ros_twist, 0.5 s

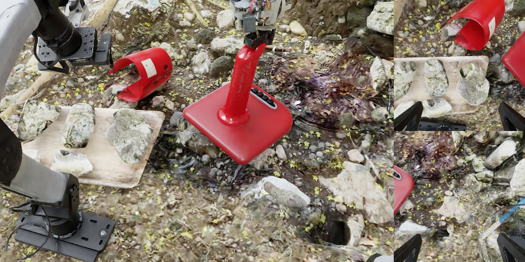R 278 -343 293, 48 2 -88, 2 -100 -1, 95. L 248 318 230, 35 -6 -94, 24 -96 14, 95. Camera -262 -64 779, 59 17 -79, 28 -96 0

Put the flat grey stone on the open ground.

right_twist: {linear: {x: 0.000, y: 0.000, z: 0.000}, angular: {x: 0.00, y: 0.00, z: 0.00}}
right_gripper: {position: 0.095}
left_twist: {linear: {x: -0.054, y: -0.045, z: -0.089}, angular: {x: -0.42, y: 0.09, z: 0.51}}
left_gripper: {position: 0.095}
